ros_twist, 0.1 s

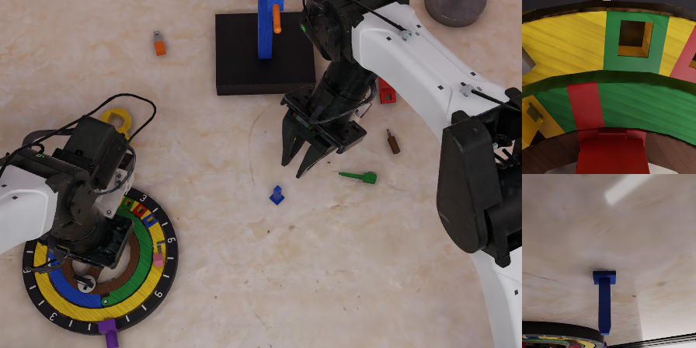R 332 -50 75, -40 39 -83, -70 -71 0, 24. L 226 214 19, 0 0 -100, -32 -95 0, 12. Camera -6 -1 845, 39 0 -92, 0 -100 0

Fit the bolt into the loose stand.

right_twist: {linear: {x: 0.000, y: 0.000, z: 0.000}, angular: {x: 0.00, y: 0.00, z: 0.00}}
right_gripper: {position: 0.024}
left_twist: {linear: {x: -0.001, y: -0.003, z: 0.000}, angular: {x: 0.00, y: 0.00, z: -0.30}}
left_gripper: {position: 0.000}
